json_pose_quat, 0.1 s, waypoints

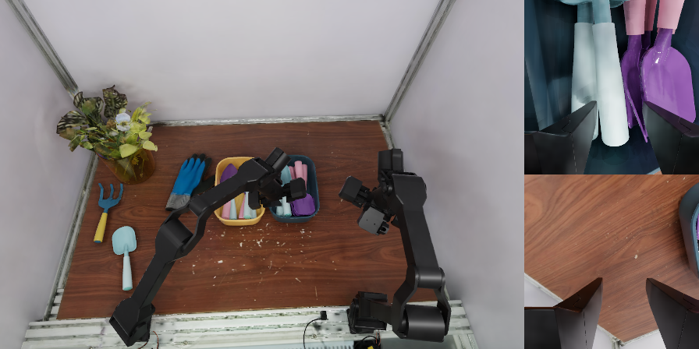R 274 -338 178, 30 -3 -95, 49 86 13, 35. L 355 -121 56, 4 -47 -88, -2 -88 47, 37. Camera -111 -21 967, 53 -3 -84, -3 -100 1
{"right": {"position": [0.274, -0.338, 0.178], "rotation": [0.150, 0.263, 0.953, 0.027], "gripper": 0.035}, "left": {"position": [0.355, -0.121, 0.056], "rotation": [0.241, 0.970, -0.005, 0.022], "gripper": 0.037}}

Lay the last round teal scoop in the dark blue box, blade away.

{"right": {"position": [0.273, -0.338, 0.178], "rotation": [0.151, 0.257, 0.954, 0.027]}, "left": {"rotation": [0.240, 0.970, -0.006, 0.021], "gripper": 0.038}}
